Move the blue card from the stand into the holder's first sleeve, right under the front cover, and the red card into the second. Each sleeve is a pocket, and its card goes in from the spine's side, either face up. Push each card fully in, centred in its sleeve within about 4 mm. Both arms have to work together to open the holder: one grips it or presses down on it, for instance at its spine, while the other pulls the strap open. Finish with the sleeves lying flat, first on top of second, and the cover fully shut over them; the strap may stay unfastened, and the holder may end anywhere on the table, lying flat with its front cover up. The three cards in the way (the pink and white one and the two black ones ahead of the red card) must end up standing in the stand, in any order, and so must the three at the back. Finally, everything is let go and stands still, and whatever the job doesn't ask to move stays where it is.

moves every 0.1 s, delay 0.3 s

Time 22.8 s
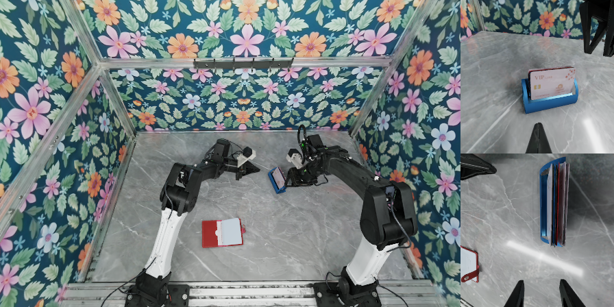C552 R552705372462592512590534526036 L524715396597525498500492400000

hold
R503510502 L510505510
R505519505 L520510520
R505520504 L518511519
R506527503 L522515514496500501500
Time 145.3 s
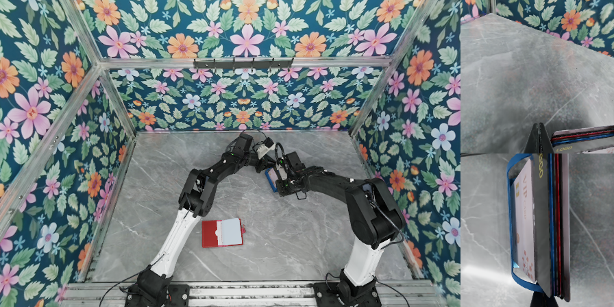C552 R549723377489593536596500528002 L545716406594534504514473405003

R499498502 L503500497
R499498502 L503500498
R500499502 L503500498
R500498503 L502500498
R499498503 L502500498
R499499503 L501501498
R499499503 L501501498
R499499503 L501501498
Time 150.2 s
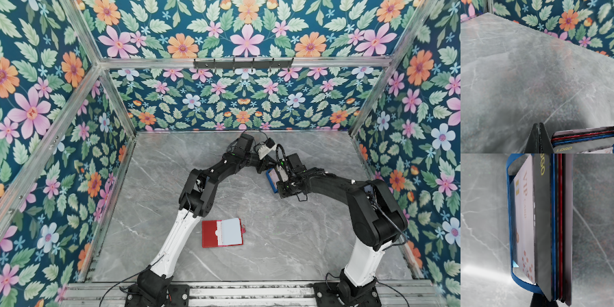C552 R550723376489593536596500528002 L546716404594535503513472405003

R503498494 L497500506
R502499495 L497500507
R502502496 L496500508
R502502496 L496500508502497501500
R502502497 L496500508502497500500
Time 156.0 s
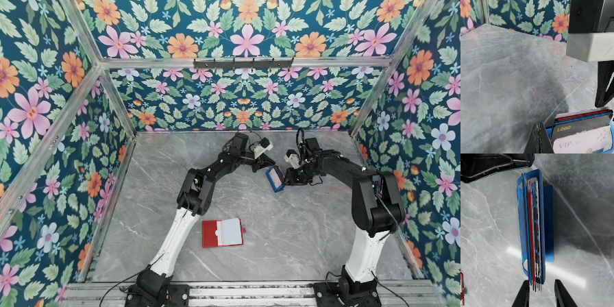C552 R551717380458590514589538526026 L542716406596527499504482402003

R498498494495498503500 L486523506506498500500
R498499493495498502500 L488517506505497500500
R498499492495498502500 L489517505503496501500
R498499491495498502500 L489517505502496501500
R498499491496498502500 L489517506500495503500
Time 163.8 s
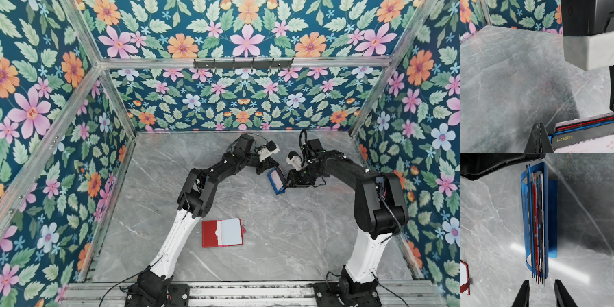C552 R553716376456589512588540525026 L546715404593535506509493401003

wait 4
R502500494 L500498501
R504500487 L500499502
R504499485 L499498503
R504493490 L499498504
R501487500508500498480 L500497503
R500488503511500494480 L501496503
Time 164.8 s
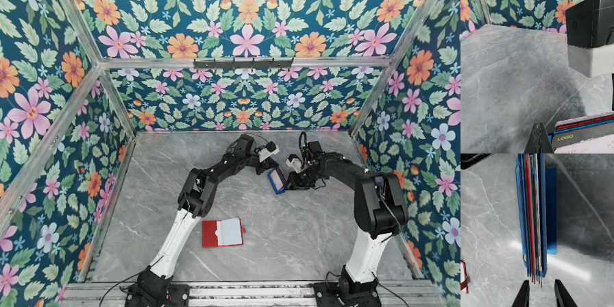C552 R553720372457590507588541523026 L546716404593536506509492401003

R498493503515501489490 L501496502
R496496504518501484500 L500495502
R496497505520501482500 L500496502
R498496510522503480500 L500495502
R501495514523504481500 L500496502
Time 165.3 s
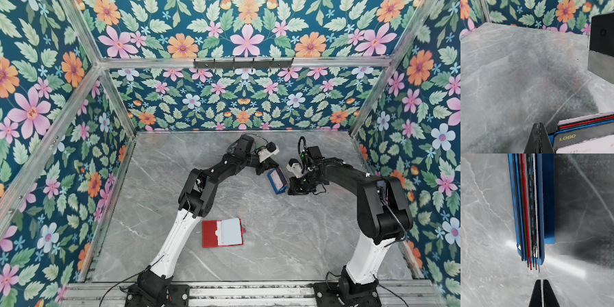C552 R553721369464593512591532526004 L546717404593536505509492401003

R501494516522504482500 L500496502
R503491517518504488500 L500497501
R503488520514504493500
R503488520511504497500
R500490519509503499500
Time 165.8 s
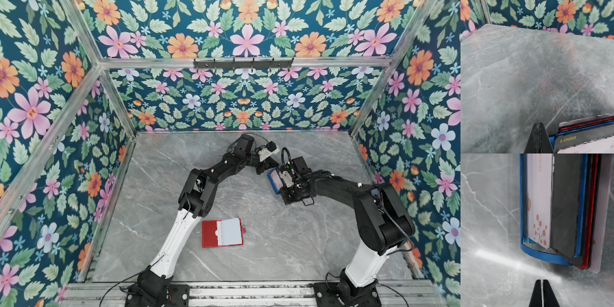C552 R551725367485595527595506532004 L546716404593536506509493401003

R498491518508502499500
R497491517506502500500
R497492516506501500500
R497491514506501500500
R498491512505501500500
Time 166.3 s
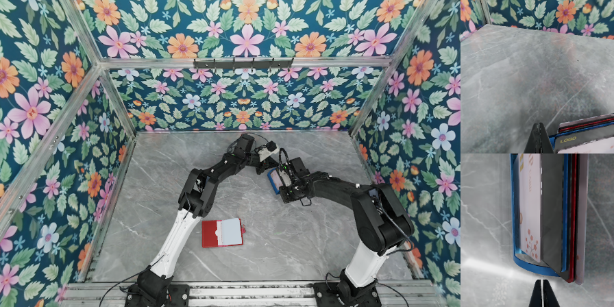C552 R552724370488594533596502530004 L546716404593536506509493401003

R498491511505501500500
R498491511505501500500
R498492510504501500500
R499494507503501500500
R499496504
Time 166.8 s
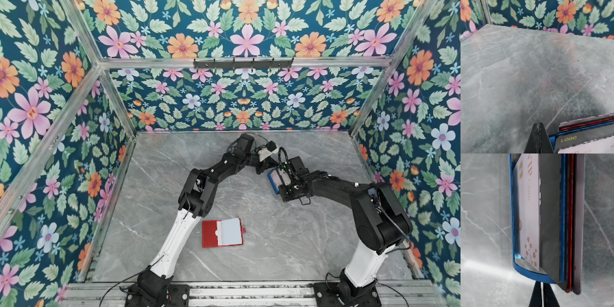C552 R551723372489593534596501529004 L546716404593536506509493401003

hold
hold
hold
L500498500
L500496500
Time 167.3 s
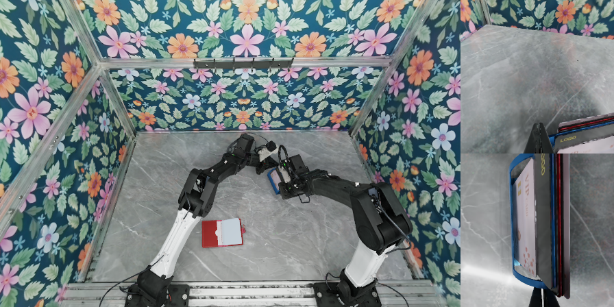C552 R551722374489592537596500528004 L546716404593536505509492401003

L500497500
L500497500
L500497500
L500496500
L500496500
L500496500
L500496500
L500496501
L500496501
L500496501
L500496501
L500496501
L500496501
L501497500
L500497500
L500498500
L500498500
hold
L500498500
L500498500
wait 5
L500497500
L500495500
L500495500
L500496500
R499500502 L501495500
R499500503 L501496500
R498500505 L500496500
R498501507 L500496500
R498502507 L501496500
R498505507 L500498500
R499507505
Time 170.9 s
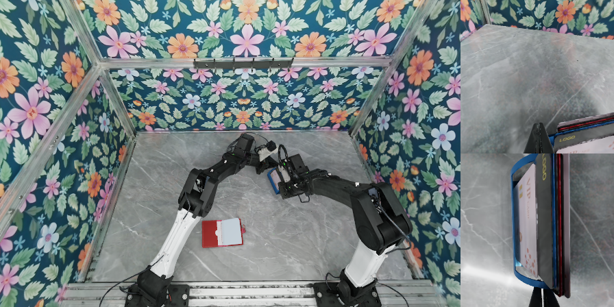C552 R551721375489592538596500528004 L546715404593536505509492401003

R500508502
R501507501
R501506501
R501506501
R501506501
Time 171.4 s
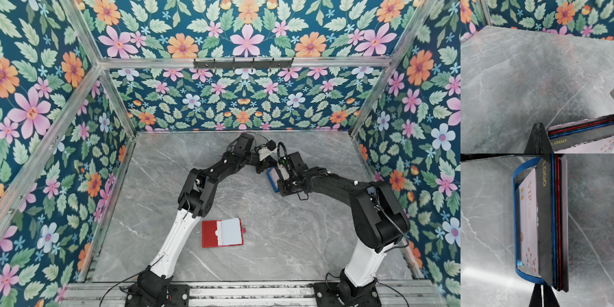C552 R550720377488592538596500528004 L546714404593536505509493401003

R501506500
R501504500
hold
hold
hold
hold
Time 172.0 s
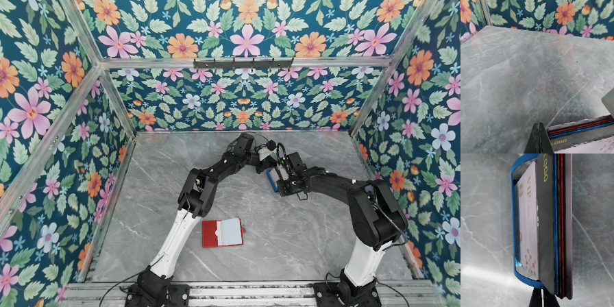C552 R550722377489592537596500528004 L546714404593536505509493401003

R500500502
R499500504
R499500504
R499500502
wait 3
R501500498 L500499501
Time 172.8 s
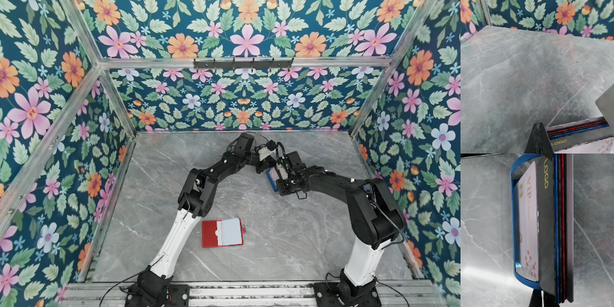C552 R549722378489592537596500528004 L546714404593536505509493401003

R501500496 L500498502
R502500495 L499497505
R502500493 L498497507
R504500488 L495501512
R505500484 L492510515
R506495485498499504524 L492519513497500502500
R504489491497499508524 L492533509495500504500
R502485496494498513513 L493544501492501504500
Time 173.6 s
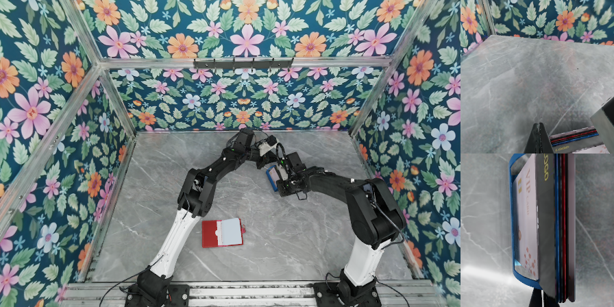C552 R550724375490593535596500528004 L546705408594532507508498400003

R503485498490498516500 L494545496493502502500
R500483501488497518500 L492546492493503499500
R496485500488496518500 L489548492495504497500
R494494494488495515500 L489542493496503496500
R495500489486495514500 L491531495498503495500
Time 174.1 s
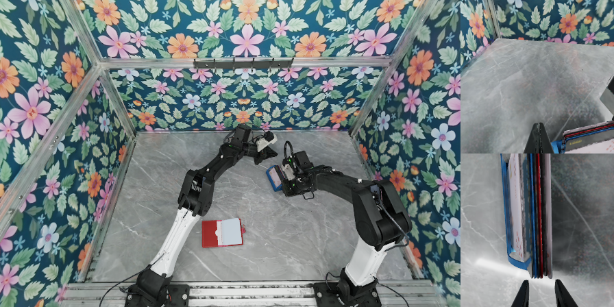C552 R553719376478593529595514527027 L543708410594532506508496400003

R495499490486495514500 L494527495498503495500
R496496494488496514500 L496524494498503495500
R497496493491496511500 L497524495498502496500
R496497493493497507500 L498525494496501498500
R496498496495497505500 L498524494496500500500
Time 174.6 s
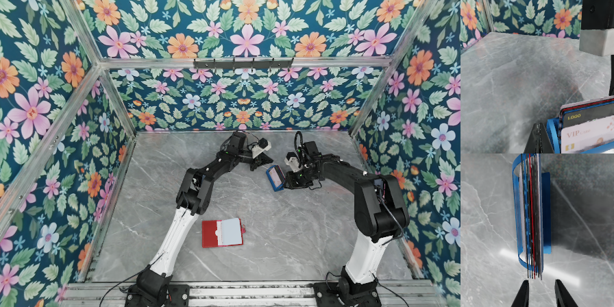C552 R553717378462591517591534526027 L540715409596527502504495400003

R497498500497498503500 L499524493496500501500
R498499501497498502500 L499523493496500501500
R499500500497498502500 L500518494496500501500
R499501498498499502500 L501515495497500500500
R500502496498499502500 L501514495497500500500
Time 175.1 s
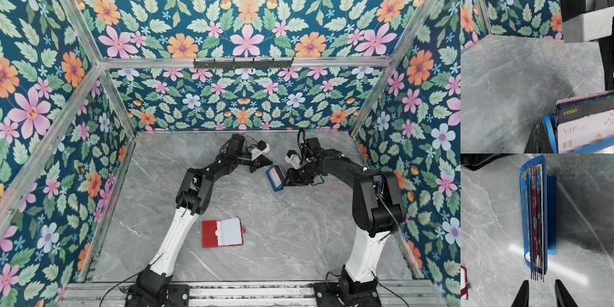C552 R552716379457589512588539526027 L540718407597525501502495400003

R500502495 L500514495497500501500
R500501495 L500514496497500501500
R500502495 L500513496497500501500
R500502495 L501513496497500501500
R500502496 L500512496497500501500
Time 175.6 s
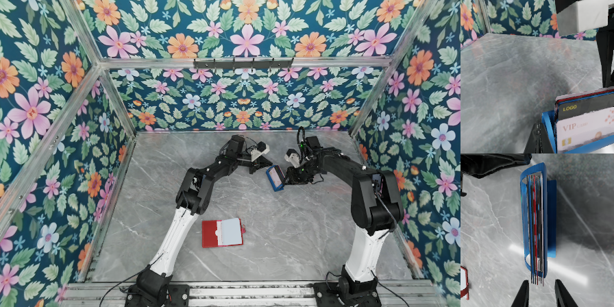C552 R552716380457589512588539526027 L539718407597525501502495400003

R500502496 L500510498
R500502497 L500508499
R500502497 L500506500
R500502498 L500507500
R500502498 L500506500
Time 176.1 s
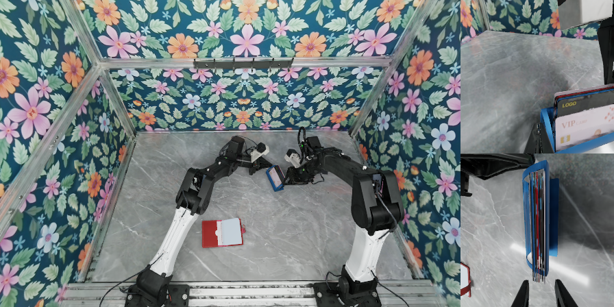C552 R552715379455589511587541526027 L539720406597526501503493400003

L500506500
L500506500
L500505500
hold
hold
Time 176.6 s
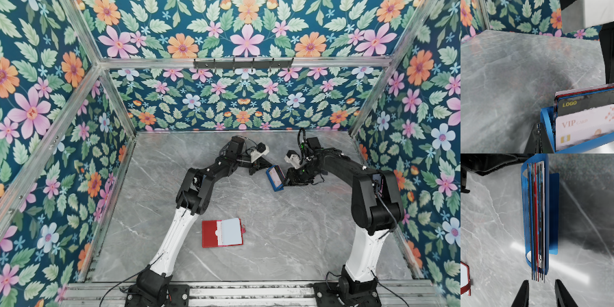C552 R552716378455589510587541526027 L539721406597526501503492400003

L500497501
L500497501
L500497501
L500497501
L500497501
L500497501
L500497500
L501498500
L501497500
L502497500
L502497501
L503496501
L503497501
L503499500
L502501499500500500507
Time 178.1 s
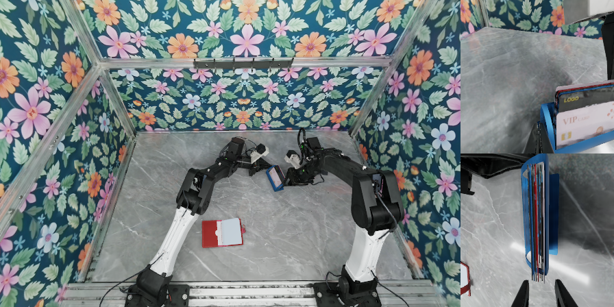C552 R552716379455589510587541526027 L539721406597526501503492400003

L502501499500500500507
L502501498
L502501499
L502501499
L502501499
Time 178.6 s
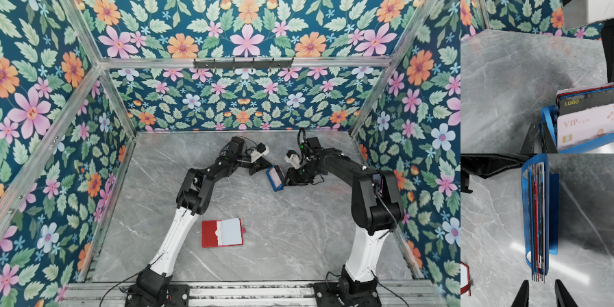C552 R552716379455589510587541526027 L539721407597526501503492400009

L501501499
hold
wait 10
R500500500500500500488
R501500501500500500488
R501500500500500500493
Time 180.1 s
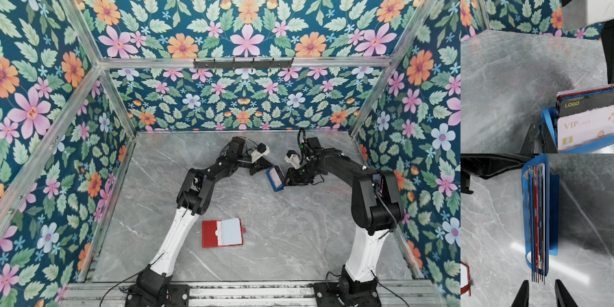C552 R552716379455589510587541526027 L540721406597526501503493400009

hold
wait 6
L500500500500500500506
L500500500501500500506
L500500500500500500510
L500500500500500500507
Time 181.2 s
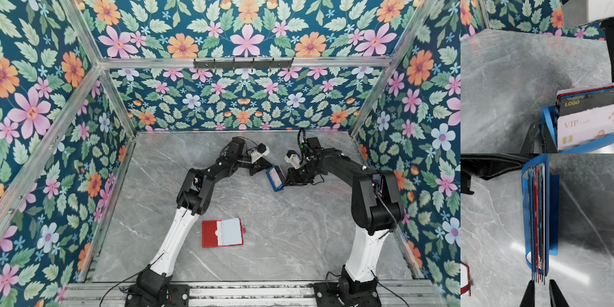C552 R552716379455589510587541526016 L540721406597526501503492400011

hold
hold
hold
hold
L501499500500500500506
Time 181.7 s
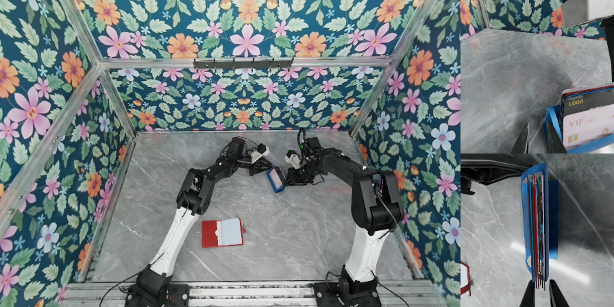C552 R552716379455589510587541526016 L540721406597526501503492400021

L500499500501500500506
L500499500500500500509
L500499500500500500506
hold
hold
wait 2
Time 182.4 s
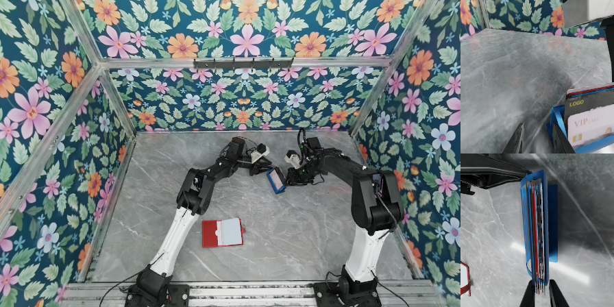C552 R552716379455589510587541526016 L540721406597526501503492400031

R500500500500500500507
R500500500500500500507
R500500500500500500505
hold
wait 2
R502499495500499500500
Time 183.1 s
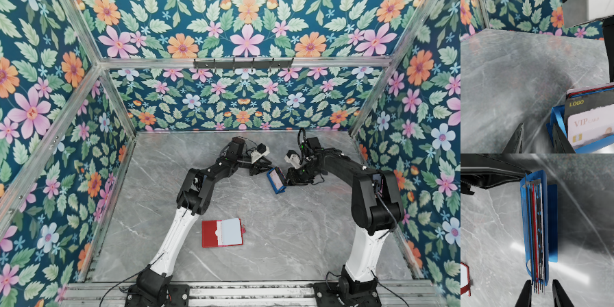C552 R552716379455589510587541526022 L540721406597526501503492400031

R503499491
R504498490500498500500
R503493494502497500500
R501489498504497500500
R497488498504498501500
R494489498503498501500
R493489499503498500500
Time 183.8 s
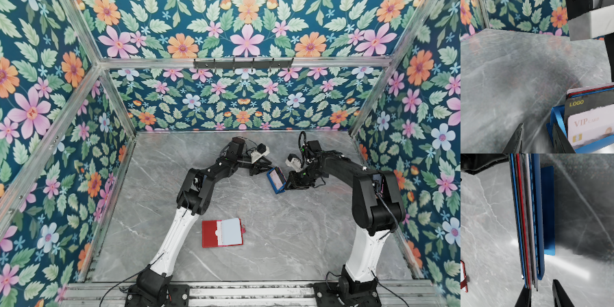C552 R553718375456589507588541525022 L540721406597526501503492400031

R492489500
R491489501
R491489502
R493489503
R495489504
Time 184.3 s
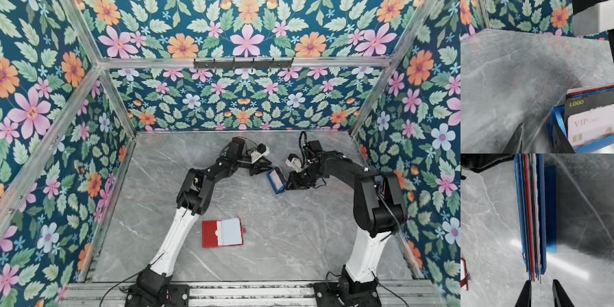C552 R553717374456589507587541526022 L540721406597526501503492400031

R496489505
R496489505
R495489505503500501500
R496490505
R497491504
R498494502
R499498501
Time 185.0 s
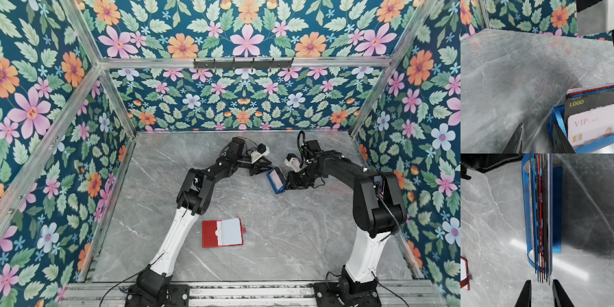C552 R551716375456589508587541527022 L540721406597526501503492400031

hold
hold
hold
R500501499500500500485
R500501499500500500485
R500501499500500500492
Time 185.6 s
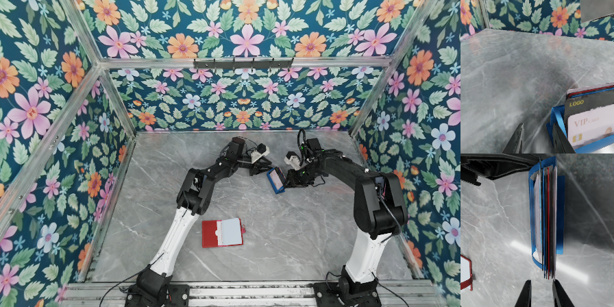C552 R551715376455589510587541527022 L540721406597526501503492400031

hold
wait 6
R500501499499500500509
R500501500499500500509
R500501500499500500505
hold
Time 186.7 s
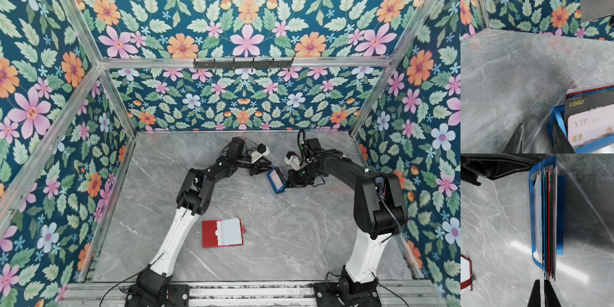C552 R551715376455589510587541527009 L540721406597526501503492400031

hold
hold
R500501500500500500494
R500500500500500500494
hold
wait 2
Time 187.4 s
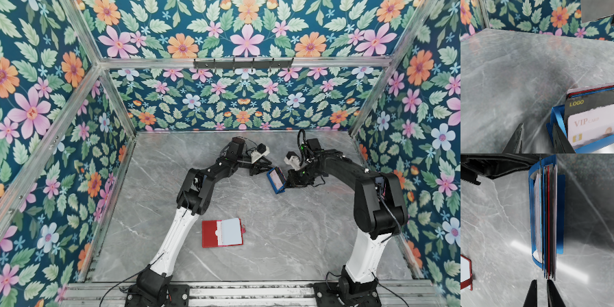C552 R551715375455589509587541527007 L540721406597526501503492400031

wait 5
L500500500500500500505
L500500500500500500505
L500500500500500500507
L500500500501500500505
L500500500500500500508
L500500500500500500505
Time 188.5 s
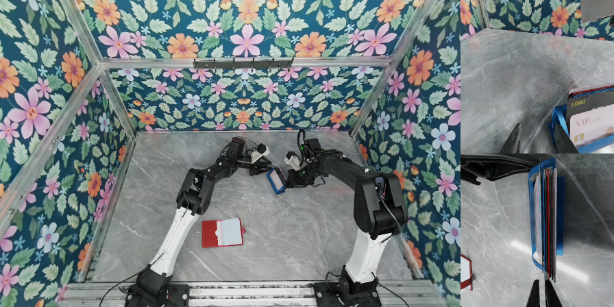C552 R551715375455589509587541527007 L540721406597526501503492400038

hold
hold
hold
hold
L500500500500500500507
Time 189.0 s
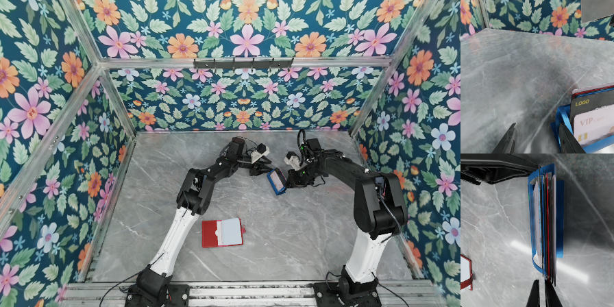C552 R551715375455589509587541527007 L540721406597526501503492400045

L501500500500500500507
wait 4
L500499500500501500505
L501499500501501500505
L500499500500501500508
L501499499500501499506
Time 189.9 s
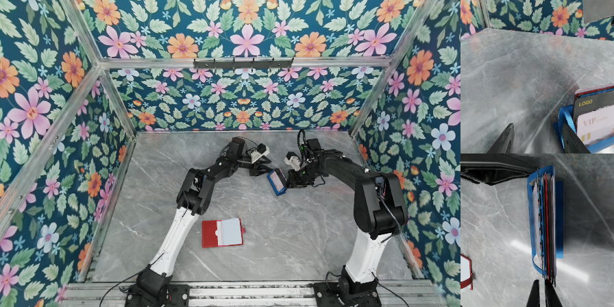C552 R551715375455589509587541527007 L540722407597526501503492400053

hold
hold
hold
hold
hold
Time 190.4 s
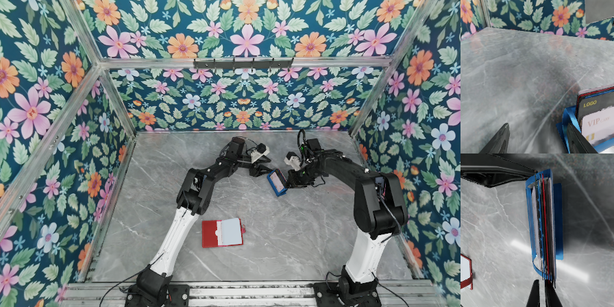C552 R551715375455589509587541527007 L540722407596527501504492400060

L501499499501501499488
L501500499501500499488
L501500500501500500492
L499502502
R500501498 L498503502
R500501498 L498503502
R500501498499500500492 L498503502499498501460
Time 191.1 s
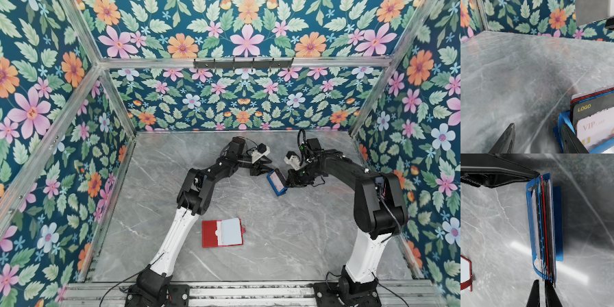C552 R551715376455589510587541528007 L540721406597525500502493400049

R500501498499500500492 L498503502499499501460
L498503502499499501477
L499503502
L498502502
L499502502
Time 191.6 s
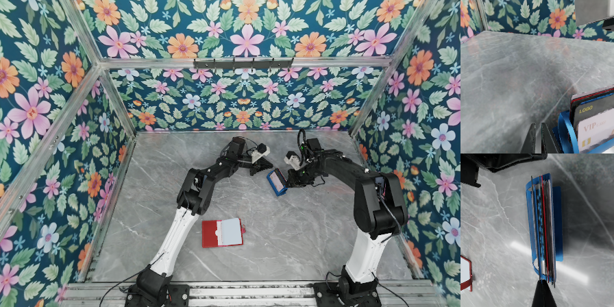C552 R551715376455589510587541528000 L540721406597525500502493400006

L499502502
L499501502
L499501502
L499501502
L499501502
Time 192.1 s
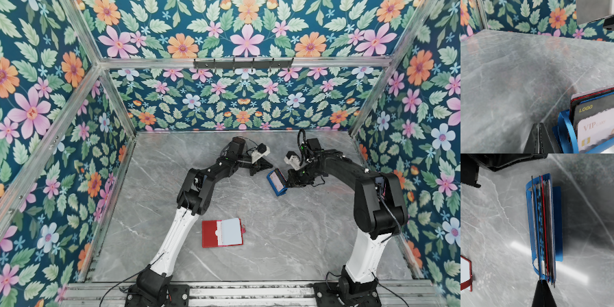C552 R551715376455589510587541528000 L540721406597525500502492400004

hold
L500503500
L500504499
L500503499
L499503499
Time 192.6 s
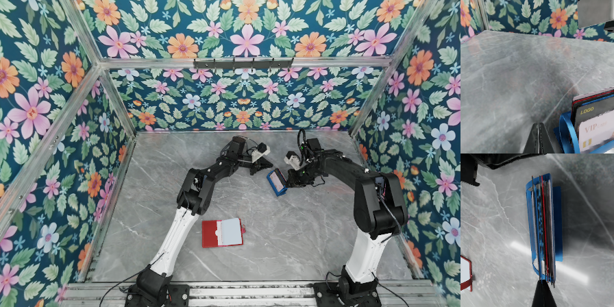C552 R551714376455589510587541528000 L540720406597526500502492400004

L499503499
L499503499
L500503499
L500503499
L500503499
L500503499
L500503499
L499503499
L499503499
L499503499
L500501500
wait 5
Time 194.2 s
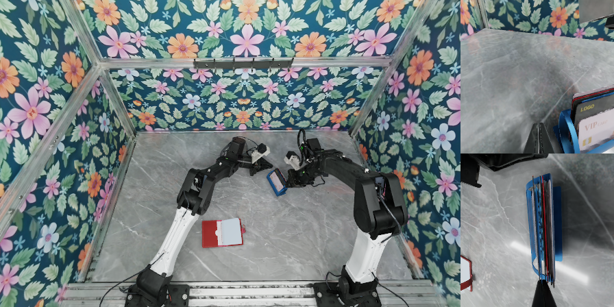C552 R551714376455589510587541528000 L540721406597526500502492400004

R502496501
R504491501
R506487502
R508483504
R506484506
R505485508503500500500
R504488508504499500500
R504489508504499500500
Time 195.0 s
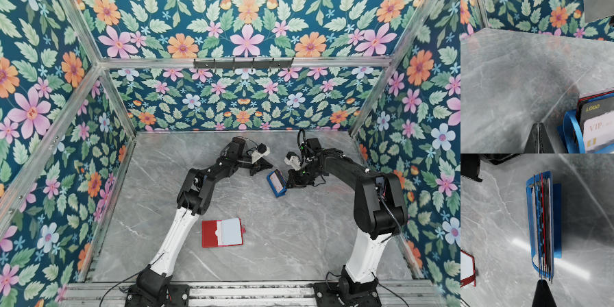C552 R551713374455589507587542526000 L540721406597526500502492400004

R504489509505499500500
R504489510505499500500
R503491509505499500500
R502493507504500500500
R501496504
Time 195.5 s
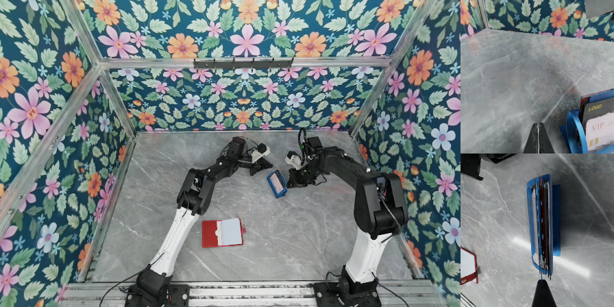C552 R552712374455589506587542526000 L540721406597526500502492400004

R501497502
R500498502
R500499502
hold
hold
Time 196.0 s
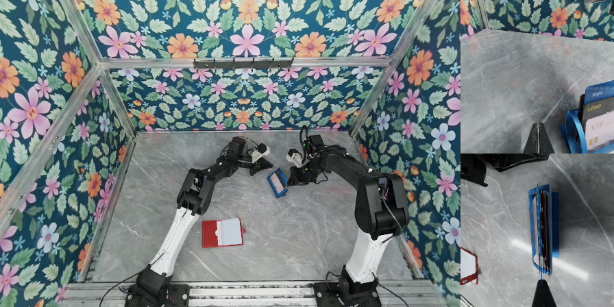C552 R552710376455589508587541527000 L540721406597526500502492400004

hold
hold
hold
hold
R502496501 L493493498500500500496
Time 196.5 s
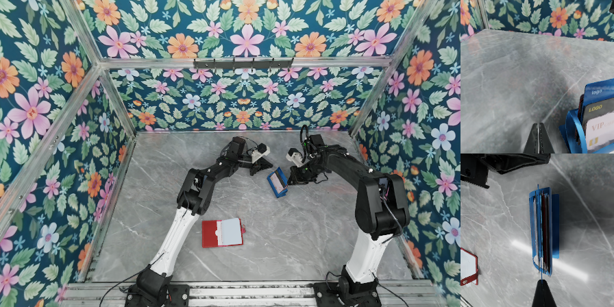C552 R552710376455589509587541528000 L540721406597526500502492400004

R505491501 L487486496
R508481503 L480478486500499500500
R511474502 L474464481502498500500
R511473501 L473450476506497499500
R509476498 L476447474509495499500
R508479495498499499500 L478455470509494499500
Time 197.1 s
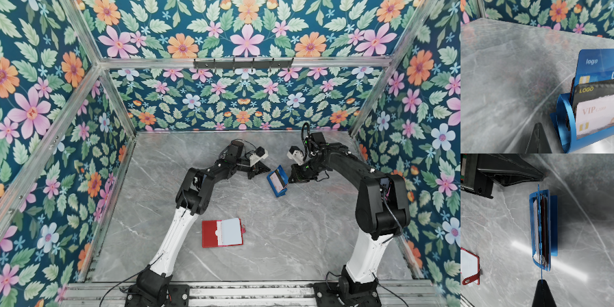C552 R554706378455589511587541527000 L535725401596529499504485401000

R506487493497499499500 L485467479508495499500
R503492494499499497500 L484472479507494500540
R501495497501500496500 L482474476506493501540
R500494500504501494500 L478473467505493502540
R500495501503501495500 L484471479506494500540
